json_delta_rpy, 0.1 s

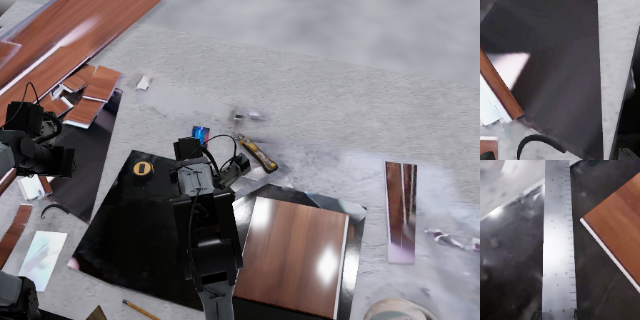R 409 -94 59, 45 -29 -84, -56 -83 -1, 22. L 327 312 139, 44 13 -89, 25 -97 -1, 82. Camera -194 -309 1035, 59 18 -79, 29 -96 0

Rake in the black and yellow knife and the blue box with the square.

{"right": {"position": {"x": 3.3, "y": -4.0, "z": 9.5}, "rotation": {"roll": -1.9, "pitch": -1.0, "yaw": 0.1}, "grip": 0.00}}
